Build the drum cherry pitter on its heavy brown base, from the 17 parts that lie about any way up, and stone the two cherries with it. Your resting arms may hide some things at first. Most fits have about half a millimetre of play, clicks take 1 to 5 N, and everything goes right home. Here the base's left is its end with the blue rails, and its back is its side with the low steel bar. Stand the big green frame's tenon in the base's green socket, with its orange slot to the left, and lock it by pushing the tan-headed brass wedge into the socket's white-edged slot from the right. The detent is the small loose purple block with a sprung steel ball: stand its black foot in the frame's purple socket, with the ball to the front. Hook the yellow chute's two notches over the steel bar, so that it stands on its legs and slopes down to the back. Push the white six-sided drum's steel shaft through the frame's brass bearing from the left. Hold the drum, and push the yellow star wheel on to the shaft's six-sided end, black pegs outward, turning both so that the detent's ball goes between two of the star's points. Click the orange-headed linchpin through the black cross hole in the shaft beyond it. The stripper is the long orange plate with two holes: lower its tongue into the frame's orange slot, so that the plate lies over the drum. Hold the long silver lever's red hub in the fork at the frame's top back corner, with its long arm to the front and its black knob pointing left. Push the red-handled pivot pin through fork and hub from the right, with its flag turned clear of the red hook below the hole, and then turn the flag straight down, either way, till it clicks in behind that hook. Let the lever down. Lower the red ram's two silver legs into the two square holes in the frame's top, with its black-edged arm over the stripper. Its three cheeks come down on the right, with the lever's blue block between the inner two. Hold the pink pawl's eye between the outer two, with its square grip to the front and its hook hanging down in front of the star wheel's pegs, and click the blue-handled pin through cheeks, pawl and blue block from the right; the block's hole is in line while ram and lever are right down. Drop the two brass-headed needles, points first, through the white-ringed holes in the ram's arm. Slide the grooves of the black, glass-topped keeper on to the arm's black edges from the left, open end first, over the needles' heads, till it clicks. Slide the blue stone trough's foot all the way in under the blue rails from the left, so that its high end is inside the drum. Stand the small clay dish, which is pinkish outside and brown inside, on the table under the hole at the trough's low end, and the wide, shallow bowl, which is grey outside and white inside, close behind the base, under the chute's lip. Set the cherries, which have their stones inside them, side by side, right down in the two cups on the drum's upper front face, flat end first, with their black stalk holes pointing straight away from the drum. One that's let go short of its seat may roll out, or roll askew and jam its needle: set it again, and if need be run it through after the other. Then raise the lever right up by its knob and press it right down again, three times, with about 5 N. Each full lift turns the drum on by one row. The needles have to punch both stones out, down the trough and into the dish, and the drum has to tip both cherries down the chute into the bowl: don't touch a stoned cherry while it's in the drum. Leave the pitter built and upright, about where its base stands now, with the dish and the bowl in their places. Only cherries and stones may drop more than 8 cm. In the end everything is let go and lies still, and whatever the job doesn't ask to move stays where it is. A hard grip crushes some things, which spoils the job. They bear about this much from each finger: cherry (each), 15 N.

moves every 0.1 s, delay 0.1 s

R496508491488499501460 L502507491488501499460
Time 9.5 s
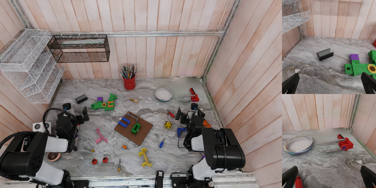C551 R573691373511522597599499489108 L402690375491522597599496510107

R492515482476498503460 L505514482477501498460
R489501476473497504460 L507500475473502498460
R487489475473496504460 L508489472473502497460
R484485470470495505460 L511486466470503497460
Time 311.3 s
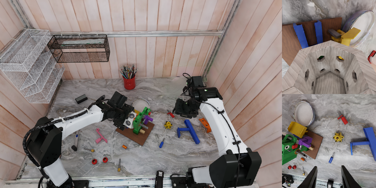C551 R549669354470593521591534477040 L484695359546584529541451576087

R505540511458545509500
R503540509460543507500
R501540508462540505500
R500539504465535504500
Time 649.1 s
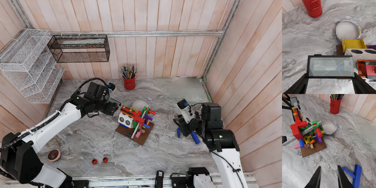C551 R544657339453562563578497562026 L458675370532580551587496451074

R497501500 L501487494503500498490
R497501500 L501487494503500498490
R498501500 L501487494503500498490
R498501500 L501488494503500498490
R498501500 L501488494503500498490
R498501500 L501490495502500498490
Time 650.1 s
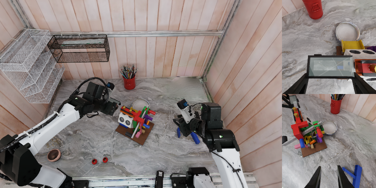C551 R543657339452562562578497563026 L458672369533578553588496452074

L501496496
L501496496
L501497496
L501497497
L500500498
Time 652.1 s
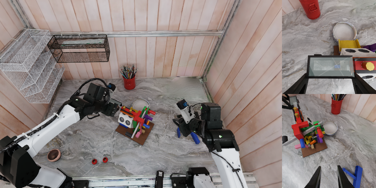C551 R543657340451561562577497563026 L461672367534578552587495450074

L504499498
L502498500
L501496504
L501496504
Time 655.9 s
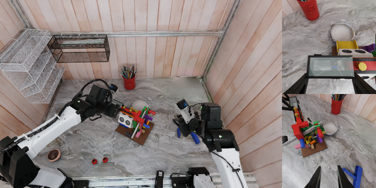C551 R543657340451561562577497563026 L463671366533577554587496451074

L503499499
L502499500
hold
hold
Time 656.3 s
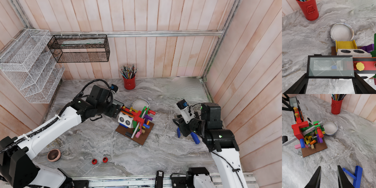C551 R543657340451561562577497563026 L464671366533577554587497451074

L504500499500501500490
L506500498
L507500497500502499490
L508501496
L508501496500502498490
L509501496
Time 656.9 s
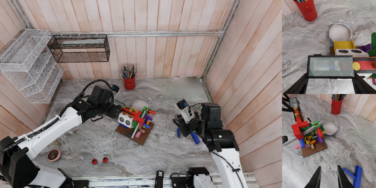C551 R543657340451561562577497563026 L466671364535577554586496450074

L509501496
L510501495
L509501496
L510501495
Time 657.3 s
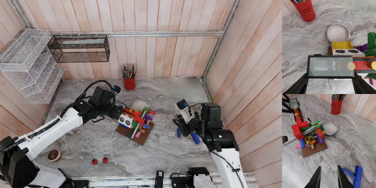C551 R543657340451561562577497563026 L467671363534577554586497450074

L511501495
L512501495
L513501494499502498490
L514502494498502498490
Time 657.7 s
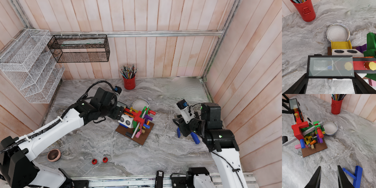C551 R543657340451561562577497563026 L468671363533576555587498451074

L515502493498503498490
L516502493498503497490
L518502492498503497490
L519502492497503497490
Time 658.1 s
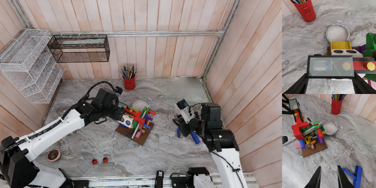C551 R543657340451561562577497563026 L469670362532576556588499452074

L520502491497504497490
L522502490497505497490
L522503490497505496490
L522502491497504496490
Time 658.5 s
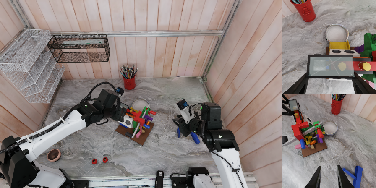C551 R543657340451561562577497563026 L471670361532576557588500452074

L521502491497504496490
L522502491497504496490
L523502490497505496490
L522502490497504496490
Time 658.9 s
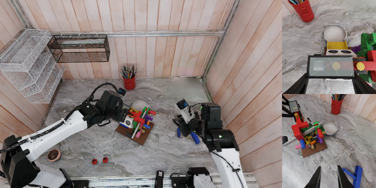C551 R543657340451561562577497563026 L473670360531576557588500452074

L522502490496505496490
L523501490496505495490
L522501491496506495490
L520501491496506495490
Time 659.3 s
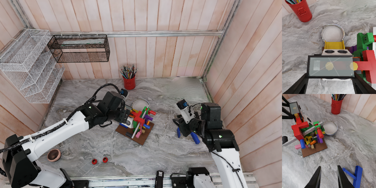C551 R543657340451561562577497563026 L476670358532576556587499452074

L521500491496507494490
L523500490496508493490
L523499489496508493490
L525499488495509492490
L528499486495510492490
L528498486495510491490
L531498485495512491490
L533498483494513490490
L534498483494513490490
L500500500500500500490
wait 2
L503500498
L503500498
L506500497499502499490
L508501496498503498490
L510500495498503498490
L512501494498503497490
L514501493498504497490
L516501492498504497490
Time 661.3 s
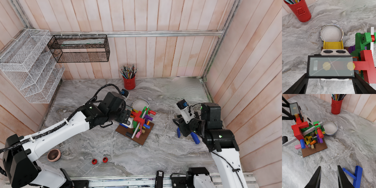C551 R543657340451561562577497563026 L476670358532576556587499451074

L518500491497505496490
L520500490497506495490
L520500490496507495490
L523500488496508494490
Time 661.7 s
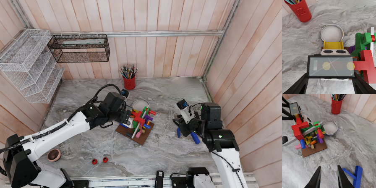C551 R543657340451561562577497563026 L476670358531576557588500452074

L525499487496509493490
L525499487496509493490
L528499485495510493490
L530499484495511492490
L530499484495511492490
L532498483495512491490
L500500500500500500490
L500500500
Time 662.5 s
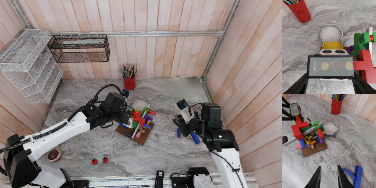C551 R543657340451561562577497563026 L477670358532576557587500451074

hold
L502500499
L502500499
L504503497498502499490
L505505496497502500490
L506507494496503500490
L506508494496503500490
L509508492496503499490
L512508491495504499490
L512508490495504499490
L514508489495505498490
L516507488495506497490
L517507488495507497490
L519507487494508496490
L521506486494509496490
L523506485494509495490
L525505484494510494490
L527504482493511494490
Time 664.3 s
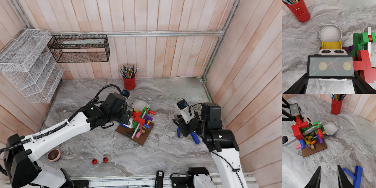C551 R543657340451561562577497563026 L478671357532576557587499451074

L528504482493511493490
L530503481493512492490
L531502480493513492490
L532502479493513491490
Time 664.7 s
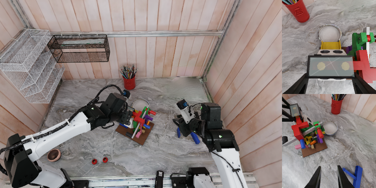C551 R543657340451561562577497563026 L478671357532576557587499451074

L534501478493514490490
L536500476492515490490
L538500476492516489490
L500500500500500500490
hold
L502500499
L503500498
L503500498
R510507505497496485500 L501501496499501500514
R521514511494493471500 L500501495498501500513
R530523518489485457508 L494493488498501502510
R534533521485479449508 L488486481498501503500
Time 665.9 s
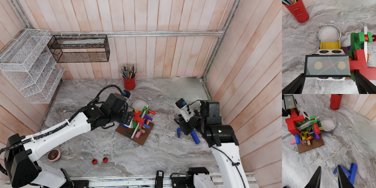C551 R547659344461573557573487567029 L479670356533576556587499450086

R535542517482473448500 L479479471501506510500
R535548512479469450500 L472476465504510516500
R535548507479467455500 L465479456510521529463
R534547505478466459500 L461485451515530541463
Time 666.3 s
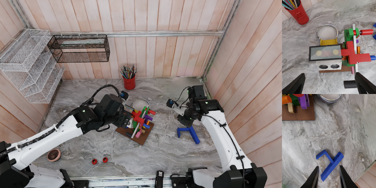C551 R553674352489595530542477588034 L475660347534575557581507442070

R531545502478468465500 L462490451519535547480
R528540502479469470500 L463494454522536549500
R524535502481472476500 L464501461525535549500
R520532503483475480500 L464506464526534549500
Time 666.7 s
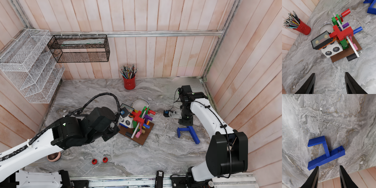C551 R559691354512599508509491599034 L469651330531572562546546424050

R515527503489482486500 L466511467528532548500
R511525502493488491500 L468512469530530546500
R508520498495494495500 L473516472529527540500
R507519493495497497500 L477517474527524534500
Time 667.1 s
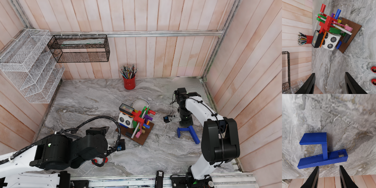C551 R562699356521598504495497600034 L464652316532564570496574433050

R506514492495498497500 L483521484520515524500
R505509492495498498500 L489525491514509516500
R505505493495499498500 L490525500508502511500
R504505492495499498500 L491523503505500508500
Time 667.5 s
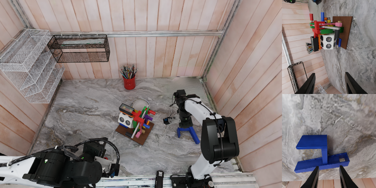C551 R562701356521598504494497600034 L462658309533560573474580446050

R504505492495499498500 L494514504504499505500
R504505492495499498500 L495510504504499505500
R505505491495499498500 L496507504504499505500
R505505491494499498500 L495507504503499505500
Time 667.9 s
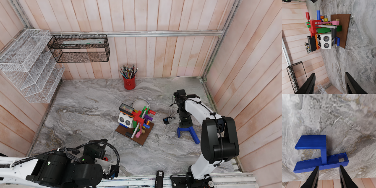C551 R562701356521598504494497600034 L462660310534559573474581447050

R505504490494499498500 L495507504503499506500
R505504490494500498500 L494508503503499506500
R505504490494500498500 L494508503503499506500
R504504490494500498500 L494508504503499506500
R504504490494500498500 L494508504503499506500
R505504490494500498500 L494508504503499506500
R504504490494500498500 L494508504503499506500
R504504490494500498500 L494508503503499506500
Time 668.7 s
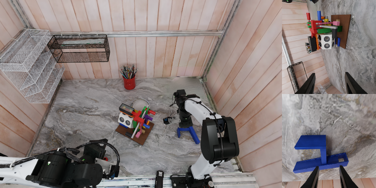C551 R562701356521598504493497600034 L462660310534559573473581447050

R504504490494500498500 L495507503503499505500
R505504490494500498500 L495505503503499505500
R504504490494500498500 L495506503502499505500
R504504491495500498500 L495505503502499504500
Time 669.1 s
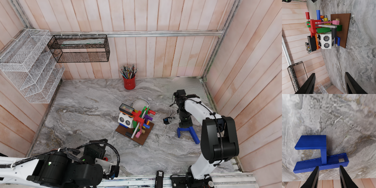C551 R562701356521598504493498600034 L462660310533559574473581448050

R504503491495500498500 L495505503502499504500
R504503491495500498500 L495506503502499505500
R504503491495500498500 L496506503502499505500
R504503491495500498500 L496506503502499504500
R504503491495500498500 L495505502502499504500
R504502492496500498500 L496505502502499504500
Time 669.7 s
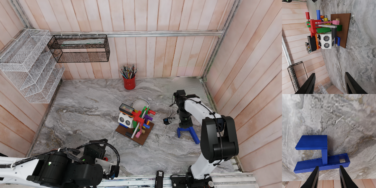C551 R562702356522598502493500600034 L462660310533559574473581448050

R503501495 L495505503502499504500
R502500497 L495505503502499504500
R501500498 L495505503502499504500
R501500498 L495505503502499504500
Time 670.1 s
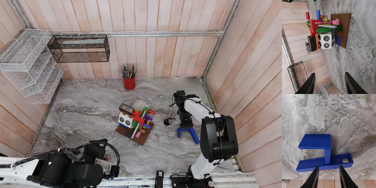C551 R563702355523597500493501600034 L462660310533559574473581448050

L495505503502499505500
L496505502502499504500
L497503501501499503500
L497503501501499503500
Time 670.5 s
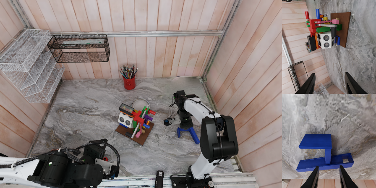C551 R563702355523597500493502600034 L461661310532558574472581448050

L497504502501499503500
R502509501 L497503501501499503500
R503515502501499500500 L497503501501499503500
R504519504 L498503501501499503500
R503518506503499500500 L498503501
R502514509504499500500 L498504501
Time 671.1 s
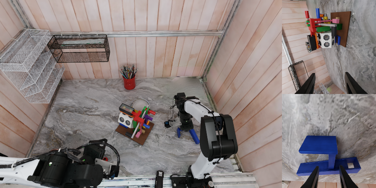C551 R564707353523597497494504600034 L461661310532558575472581449050

R502512508504499501500 L498503501
R502510507504499501500 L498503501
R501507507503500501500 L498503501
R500507505 L498503501
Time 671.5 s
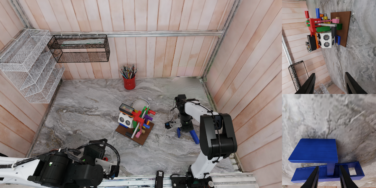C551 R565710353523597499494503600034 L461661310532558575472581449050

R500508504501500500500 L498503501
R501508502 L498503501
R500506502 L498503501
R500504502 L498503501
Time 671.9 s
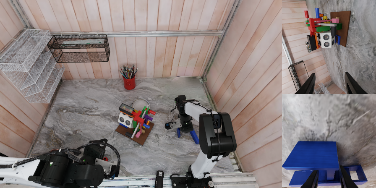C551 R566712353523597498494504600034 L461661310532558575472581449050

R500502504 L498503501
R500501504 L498503501
R500501504 L498503501
R499501503 L498502500
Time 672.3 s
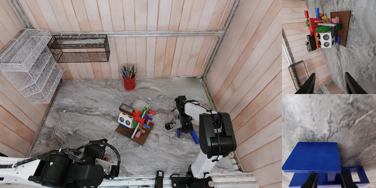C551 R566712353523597498494504600034 L461661310531558575471581449050

R499501504 L498501500
R499501504
R499501504
R499501504
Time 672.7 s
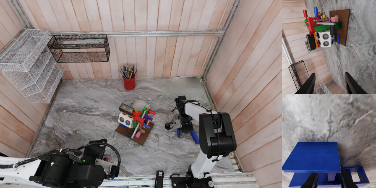C551 R566712353523597498494504600034 L461662310530558575470581449050

R499501504
R499501503
R500501502
hold
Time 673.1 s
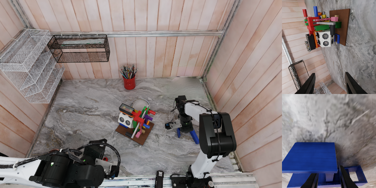C551 R566712354523597499494502600034 L461662310530558575470581449050

R500501500500499500466
R500501499500499500466
R500501499500500500486
R500501499500500500488
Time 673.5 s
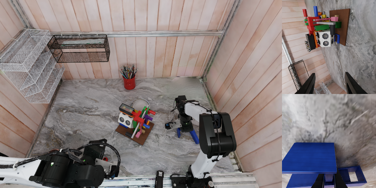C551 R566712354523597500494502600013 L460662310530559575470581449050

R500500499500500500488
R500500499500500500488
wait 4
R499487495499502501490 L504493499503502504500
R498474491498503502490 L508487498506504509500
R491459483499511506490 L518479495510507515500
R483445480503518510490 L525475492512508519500
R471434473507530516490 L531477489514510523500
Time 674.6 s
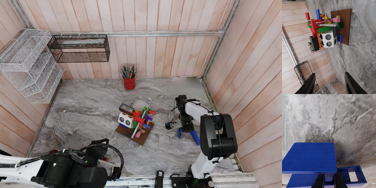C551 R565705351521598497499503600013 L466657309528556578460580456050

R462432464508539521490 L534478487516511525500
R454433459505545526490 L534482485516511524500
R448434459502548530490 L534484483515510523500
R442437463497551533490 L527490485512508519500
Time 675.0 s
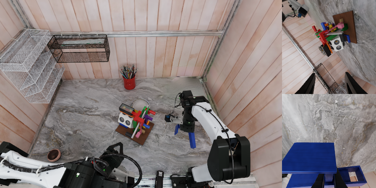C551 R557685342501600504536496593013 L480652302525551582438573473050

R438439465493553535490 L520494489510506515500
R431443469486554537490 L510496494507504510500
R428445473481554539490 L505498497505503507500
R423449478474552539490 L502498499503502505500
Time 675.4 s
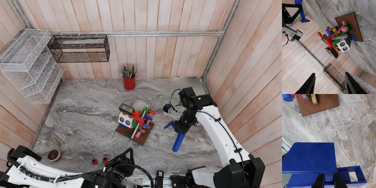C551 R541670333472596504572518566013 L487651299524548584430569480050

R421451481470549539490 L501498500503502504500
R420455483465543535490 L500498500502502504500
R421457484462539532490 L500498500502501503500
R424460489461532527490 L500498500502501503500
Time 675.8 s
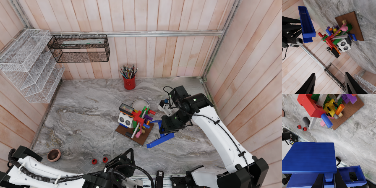C551 R521663326446584492581554521013 L487651299524548585429568481050

R428463491462527524490 L500498500502501503500
R434465492464522520490 L501499499501501503500
R438465491467518518490 L501499499
R444465492471514515490
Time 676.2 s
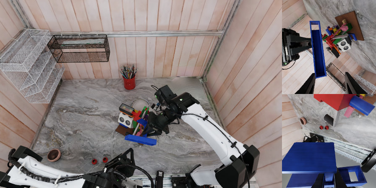C551 R503659321433571478574564480013 L487651299524548585429568482050

R448466492473511514490
R455469493477508512490
R459471493480506511490
R467473494485503509490
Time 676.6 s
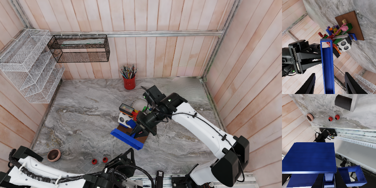C551 R491657318427561468568559456013 L487651299523548585428567482050

R473474494489501508490
R481476496494500508490
R486478497497500508490
R490479498499499508490
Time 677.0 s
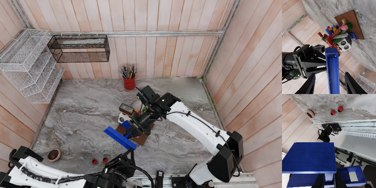C551 R487656317426558465567554449013 L487651299523548585427566483050

R490479498501499508490
R491480498501498508490
R491480498501498508490
R491480498502498508490
